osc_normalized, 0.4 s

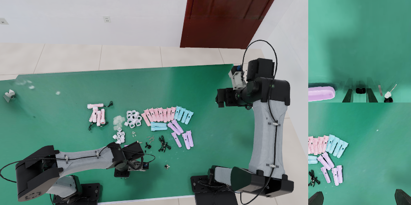R 270 -354 315, 45 1 -89, -1 -100 -2, 92. L 91 94 18, 0 -1 -100, -100 9 0, 18. Camera -85 -31 900, 52 -3 -85, -7 -100 0

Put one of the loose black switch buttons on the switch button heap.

[0.000, 0.000, 0.000, 0.000, 0.000, 0.000, -1.00, 0.001, 0.002, 0.000, 0.001, 0.000, -0.009, 0.58]
